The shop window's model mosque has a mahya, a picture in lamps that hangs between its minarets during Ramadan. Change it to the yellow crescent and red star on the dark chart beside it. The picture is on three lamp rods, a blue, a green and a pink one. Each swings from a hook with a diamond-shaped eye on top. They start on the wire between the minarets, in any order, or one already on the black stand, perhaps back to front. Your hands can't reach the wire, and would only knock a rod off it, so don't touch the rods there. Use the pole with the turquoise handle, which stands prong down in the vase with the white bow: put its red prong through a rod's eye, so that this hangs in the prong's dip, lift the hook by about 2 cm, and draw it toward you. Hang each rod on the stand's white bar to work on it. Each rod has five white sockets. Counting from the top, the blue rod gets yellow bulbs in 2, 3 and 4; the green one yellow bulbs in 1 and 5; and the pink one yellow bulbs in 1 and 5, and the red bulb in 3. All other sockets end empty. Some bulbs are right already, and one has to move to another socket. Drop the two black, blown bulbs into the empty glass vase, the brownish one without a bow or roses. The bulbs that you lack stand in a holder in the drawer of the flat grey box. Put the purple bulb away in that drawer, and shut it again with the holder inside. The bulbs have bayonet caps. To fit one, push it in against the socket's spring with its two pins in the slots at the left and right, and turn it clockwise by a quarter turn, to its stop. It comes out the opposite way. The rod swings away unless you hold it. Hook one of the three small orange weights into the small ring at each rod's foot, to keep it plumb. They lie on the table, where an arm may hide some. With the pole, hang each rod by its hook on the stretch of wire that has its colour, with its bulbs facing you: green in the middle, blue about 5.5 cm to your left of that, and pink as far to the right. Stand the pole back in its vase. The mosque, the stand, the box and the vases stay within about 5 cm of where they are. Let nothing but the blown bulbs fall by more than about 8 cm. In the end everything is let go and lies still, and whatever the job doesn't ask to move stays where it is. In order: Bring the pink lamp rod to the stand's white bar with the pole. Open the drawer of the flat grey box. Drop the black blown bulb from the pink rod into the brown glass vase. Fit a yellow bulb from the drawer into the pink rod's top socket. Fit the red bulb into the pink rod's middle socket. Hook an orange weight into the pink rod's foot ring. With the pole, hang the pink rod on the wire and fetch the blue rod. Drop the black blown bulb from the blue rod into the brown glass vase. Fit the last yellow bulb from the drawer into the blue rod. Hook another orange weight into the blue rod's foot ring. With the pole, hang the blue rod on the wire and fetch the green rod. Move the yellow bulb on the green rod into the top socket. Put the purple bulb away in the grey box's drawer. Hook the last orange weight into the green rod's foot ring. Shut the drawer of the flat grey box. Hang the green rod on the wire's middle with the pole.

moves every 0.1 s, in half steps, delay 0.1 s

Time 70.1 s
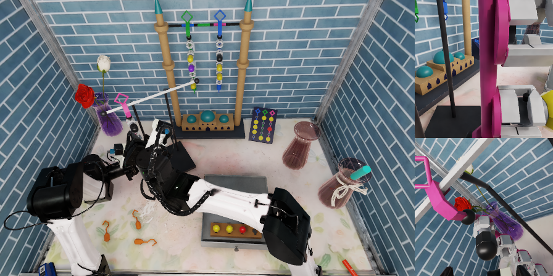C550 R443624361454502589564569532050 L435676378589501547547497412020

hold
R500504500
R500506500
R500506500
R500504500
hold
R500504500
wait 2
R492508512496496499500
R484514524494492500500
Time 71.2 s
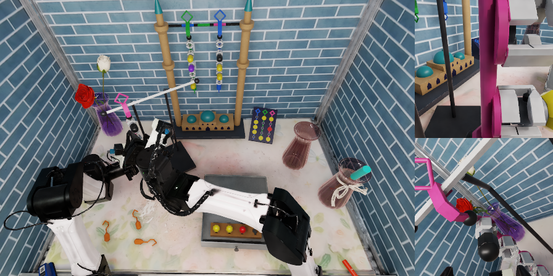C550 R442624361454501589564570532050 L435676378589501547547497412020

R482512532493492502500
R484510533493494502500
R490504534495496503500
R489498530
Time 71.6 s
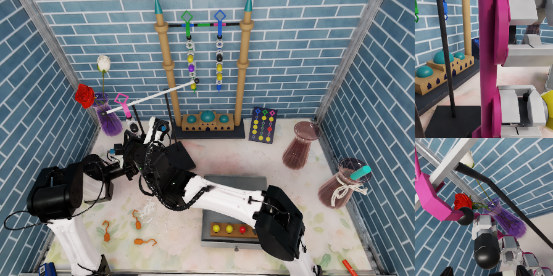C550 R439626365451503587563570533050 L435676378589501547547497412020

R489494530
R491492531499500504500
R496494522
R500496515
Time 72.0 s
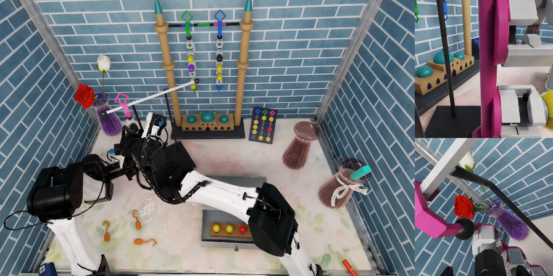C550 R436626369450503587563570533050 L435676378589501547547498412020

R504498507
R504494507
R505494506499502504491
R505494506499502504491
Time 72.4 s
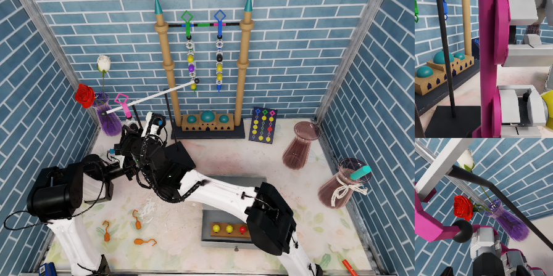C550 R436626369450503587563570533048 L435676378589501547547498412020

R505494506499502504482
R505498506499500502482
R503500505499500502482
R501500502500500500483
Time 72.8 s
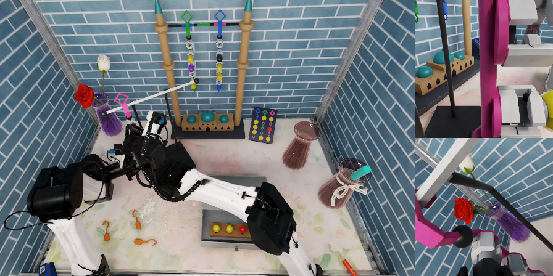C550 R437625370451503587562571533024 L435676378588501547547498412020

R499500498500500500485
R499500498500500500486
R499502498500500500491
R499502498500500500491
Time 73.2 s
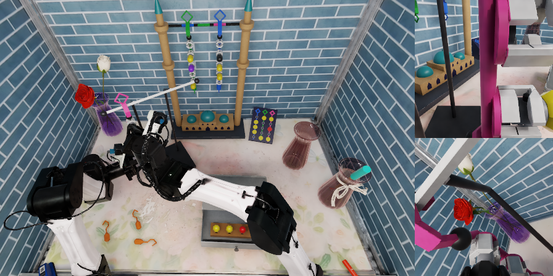C550 R437625370451503587562572533021 L435676378588501547547498412020

R494502505498500499491
R490504512
R488504517
R488504517
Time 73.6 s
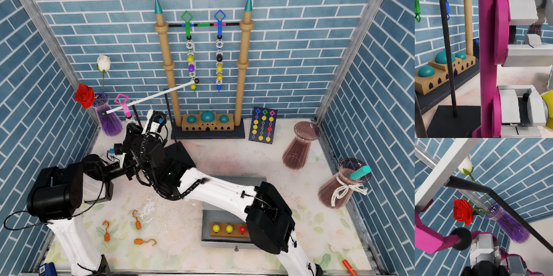C550 R436625371451503587562572532021 L435676379588501548548497412020

R492504514
R495506511 L504502495504504501490
R497506510523498459490 L504502495506504502490
R497506510546498418490 L504502495506504502490
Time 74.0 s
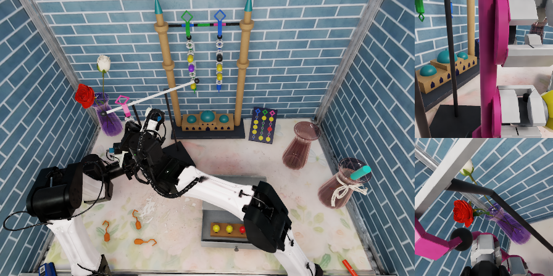C550 R435624372452503587563571532021 L435676379587501549549495413019

R497508510567498384490 L504502495506504502490
R497506510577496364490 L504502495506504502490
R499506510582498356490 L504502495504504501490
R499506510585498352490 L504502495
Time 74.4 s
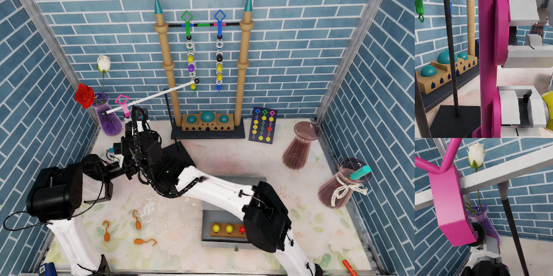C550 R435625372451503587585522547021 L435676379587501549549496413019

R500504508585498350490 L504502495
R500504508585498350490 L503502497
R500504508562500391490 L503502497
R501502509537500434490 L503502497
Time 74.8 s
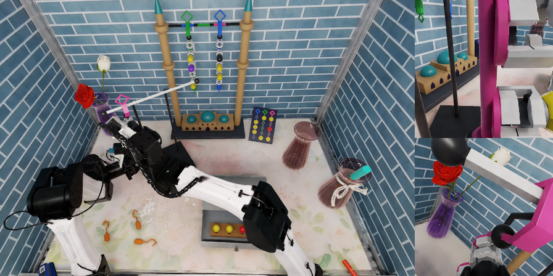C550 R436625373451503587572446542021 L435676379587501549549496413019

R505504504519502466490 L503502497
R511506497508504481490 L503502497
R513508491503504490490 L503502497
R515508484498506493490 L503502497
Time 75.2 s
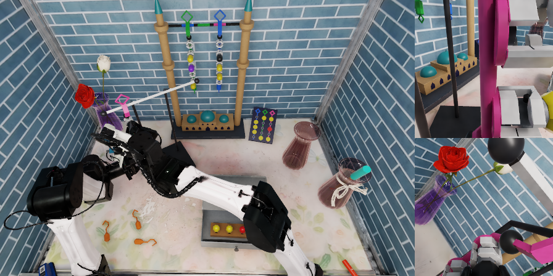C550 R436625373452503587560428536021 L435676379588501548548497413019

R516510482495506496490
R518512481493506496490
R518494481496504499490
R518478481499502502490 L499500504
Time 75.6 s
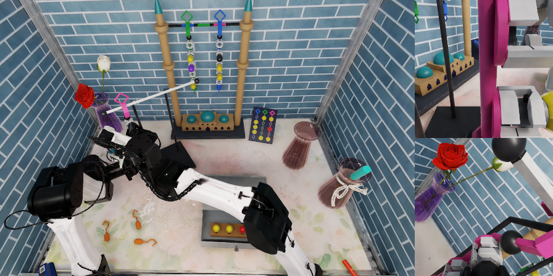C550 R436625371454503589560428534021 L435676378589501546546498411019

R517482478504500501490 L499500504
R519486472508498502490 L499500504
R521492473506498500490 L496500505
R518496474504496499490 L496500505
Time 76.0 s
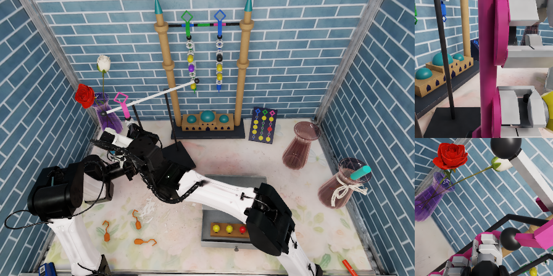C550 R438625369454502589560427533021 L436676378589500546546499411019

R515502477 L492502506496496499490
R515506477499496496490 L492502506494496498490
R515504477498496493490 L492502506494496498490
R518502476496496493490 L492502506494496498490
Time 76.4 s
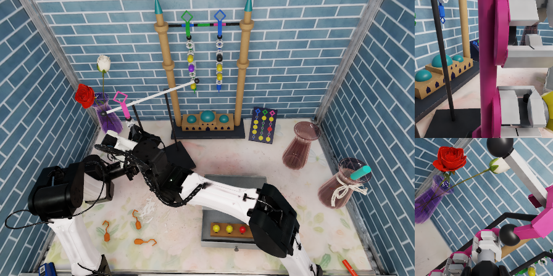C550 R439625368452499588561428532021 L436676378589500545545500411019

R520502477496496493490 L494502505494496498490
R517502480498496493490 L494502505494498498490
R513502483497498495490 L497502503494498498490
R513500485 L497502503494498498490
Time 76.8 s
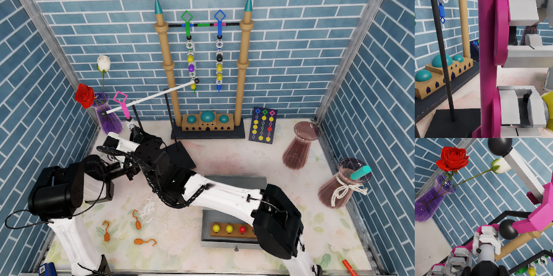C550 R440625367451500587560427534021 L436676378589500545545500411019

R512500487 L499502504494498498490
R512500487 L499502504
R510496488
R507480490
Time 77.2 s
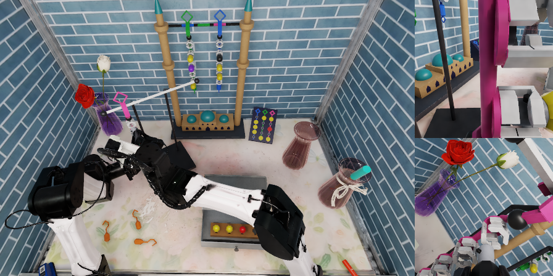C550 R441629366451504587556425536021 L436676378589501546546500411019

R507466492504500507490
R506466495504500507490
R504476499502500507490
R501490502
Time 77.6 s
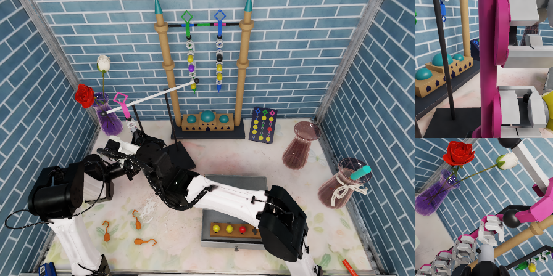C550 R442626364450504587557426536021 L436676378589501546546499411019

R499496504
R499498504
R499496504
R499498504
R499498504
hold
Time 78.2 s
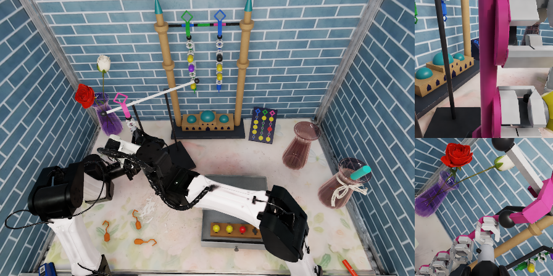C550 R442626364450503587557426535021 L436676378589501546546498411019

hold
hold
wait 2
R515512486494502500490
R536522471487504500490
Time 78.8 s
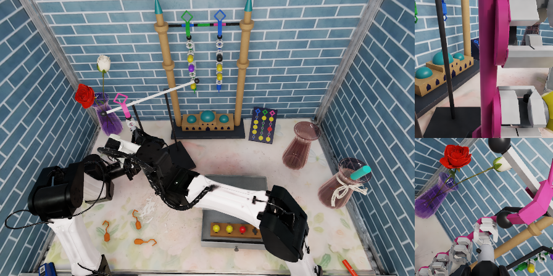C550 R442625364450503587558427535021 L436676378589501546546498411019

R564532476482508499490
R587530483477512499490
R583520494479512500490
R589526504475514499490
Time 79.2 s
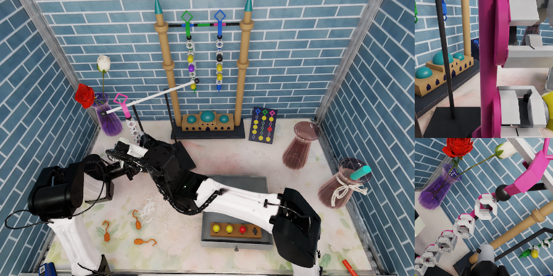C550 R449628361452508587560431540021 L436676378589501546546498411019

R595538516474516496490
R602550521471518493490
R576548513476512491490
R572546509475510492490
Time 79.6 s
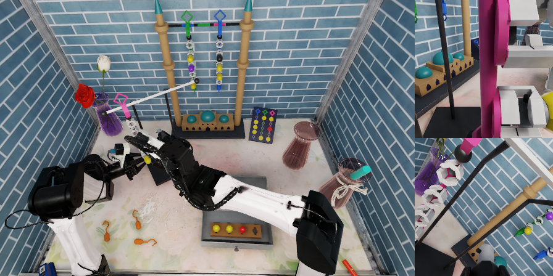C550 R462628364458515590565437541021 L436676378589501546546498411019

R575548506473510492490
R591554509471512491490
R573546508478508491490
R574544506477508493490
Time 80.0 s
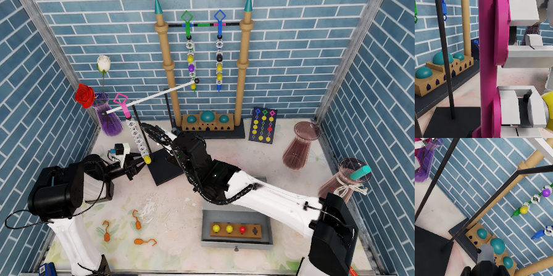C550 R473630366464523590568441543021 L436676378589501546546498411019

R574548504473508494490
R588554506469510493490
R600552509468512495490
R600552507468512495490
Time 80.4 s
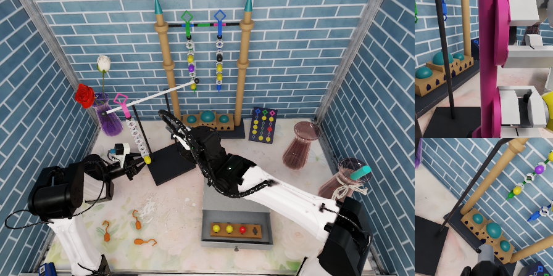C550 R485631370469531590572446544021 L436676378589501546546498411019

R597554504466510494490
R593558503464510493490
R594558501464510493490
R592554501464510495490
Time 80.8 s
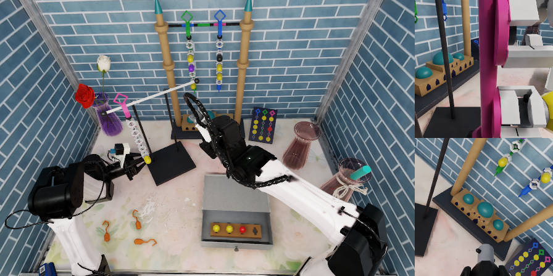C550 R500634373475541588576452544021 L436676378589501546546498411019

R592546501466510496490
R592538501467510498490
R590530500469508499490
R561522491477504499490
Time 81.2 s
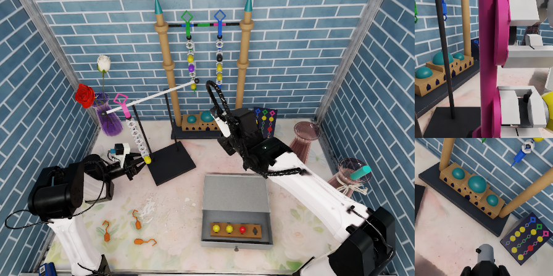C550 R515639377482553583580459543021 L436676378589501546546498411019

R559522491477504499490
R565526493475506501490
R580526497471508500490
R566526497475508499490
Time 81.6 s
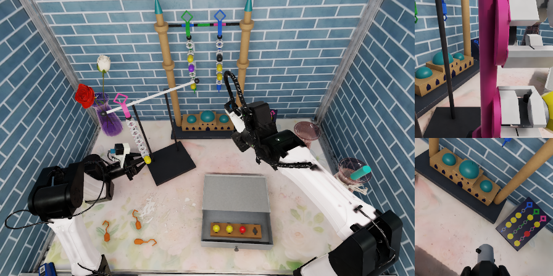C550 R526639379485559580583464542021 L436676378589501546546498411019

R560536495471506498490
R561548498467506498490
R575554502463508499490
R561556500468506496490
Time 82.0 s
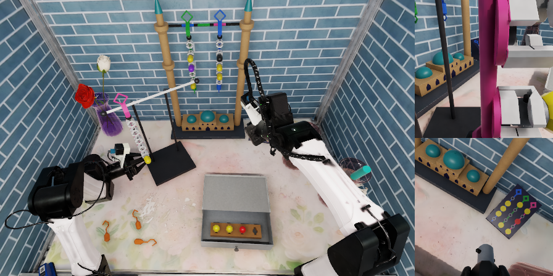C550 R538637381489563577587469538021 L436676378589501546546498411019

R557560497466504496490
R560560495463504497490
R573556501463506499490
R561552498467506498490
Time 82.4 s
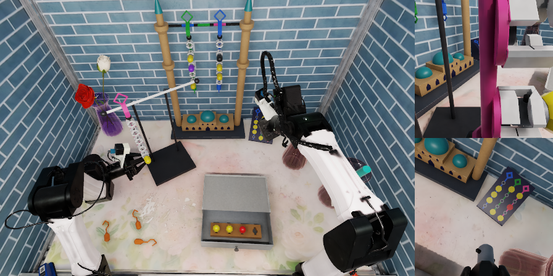C550 R549639383493570571590473535021 L436676378589501546546498411019

R555552498467504498490
R556548502469502499490
R569544513471504500490
R560548503473504500490
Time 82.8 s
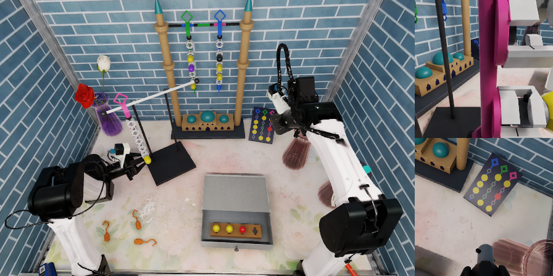C550 R560640387497574567592476530021 L436676378589501546546498411019

R557550505475502499490
R554550508477498499490
R557546517481498500490
R568558510481498500490
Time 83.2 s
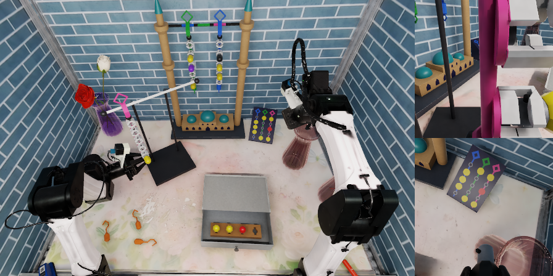C550 R571641391501576565594477526021 L436676378589501546546498411019

R563568500481496500490
R542566494483494501490
R530568490483492501490
R522574490480494502490
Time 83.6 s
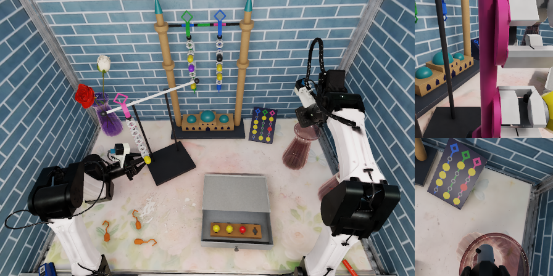C550 R582643393503577564595477523021 L436676378589501546546498411019

R521574487480494502490
R522570488482496503490
R518570489482496503490
R512566489482496503490
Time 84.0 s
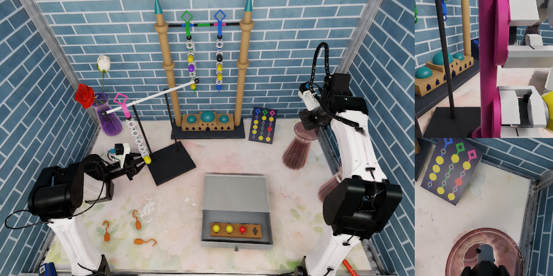C550 R586647393503578563595478523021 L436676378589501546546498411019

R505558489482494503490
R505558489482494503490
R508562488482496503490
R510566486480496504490
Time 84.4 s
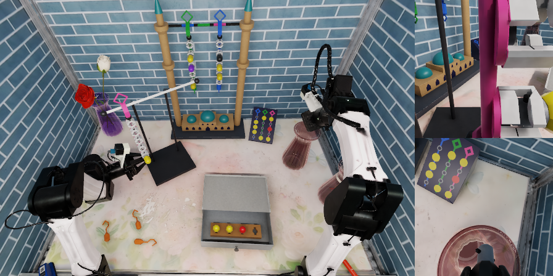C550 R588647393504578562595477523021 L436676378589501546546498411019

R508566486480496504490
R504560487482496505490
R498558487482496505490
R495556488482494503490
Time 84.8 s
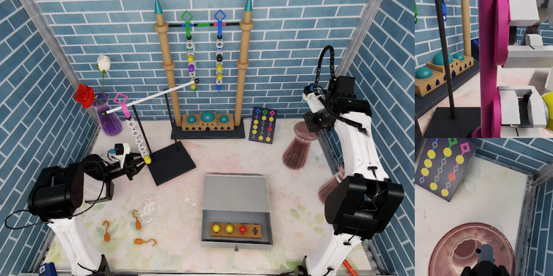C550 R590649392504579562595478522021 L436676378589501546546498411019

R495556488482494503490
R495554488482494503490
R495550488484496504490
R497534489489498503490
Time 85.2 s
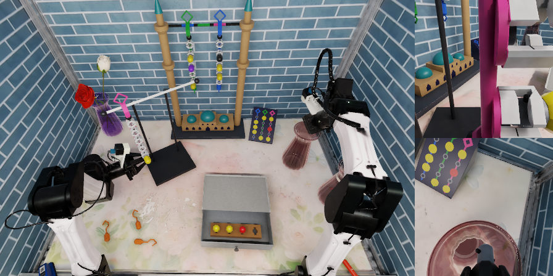C550 R590652392503581559595479524021 L436676378589501546546498411019

R497516489493498502490
R498502493
R499498496
hold
